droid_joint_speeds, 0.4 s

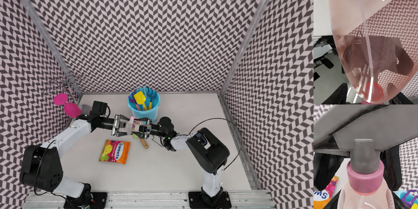R joints 38 107 48 60 -39 -34, 315 75 204, 22 97 2, 80 -20 56, 62. L joints -12 88 62 -31 74 -91, 284 77 236, -6 -97 -23, 83 -18 53, 61. Camera -107 -58 881, 64 1 -77, 0 -100 -1

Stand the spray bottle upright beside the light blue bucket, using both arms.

[-0.22, -0.15, -0.25, 0.08, -0.18, 0.11, 0.39, 0.26, 0.17, 0.42, -1.19, -0.03, 1.02, 0.35]
